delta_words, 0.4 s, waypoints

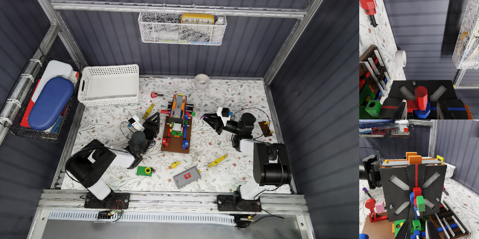R 140 796 451, -92 1 38, 38 -3 92, 19. L -95 827 470, 36 3 93, 5 -100 1, 35. Camera 981, 1 88 48, 100 -2 0

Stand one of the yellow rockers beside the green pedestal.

R right 70 up 5 near 54 tipnear 8 cw 25 tipright 5 close 1 L left 18 down 19 away 12 tipnear 9 cw 17 tipleft 21 open 1
